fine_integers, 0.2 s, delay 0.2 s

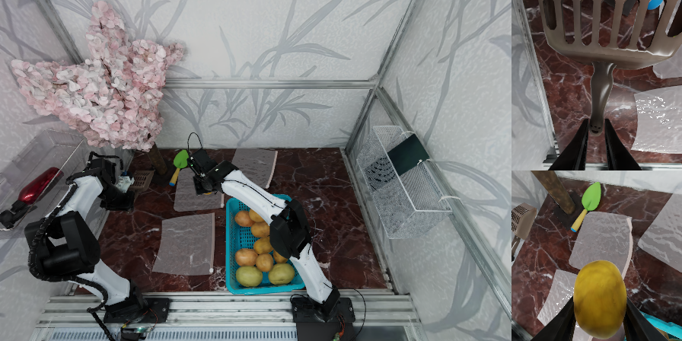R 387 106 179, 45 35 -82, 39 -90 -17, 52. L 329 408 112, 17 2 -98, -2 -100 -2, 20. Camera -121 -78 894, 63 -1 -78, 0 -100 1
38726,10590,17911,-27160,-4943,-7639,5231,32925,40783,11215,-31092,264,-2719,1969

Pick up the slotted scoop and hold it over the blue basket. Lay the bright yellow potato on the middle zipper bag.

43606,14891,15316,-26182,-5409,-8543,4673,33125,39718,12392,-31212,365,-3214,1394
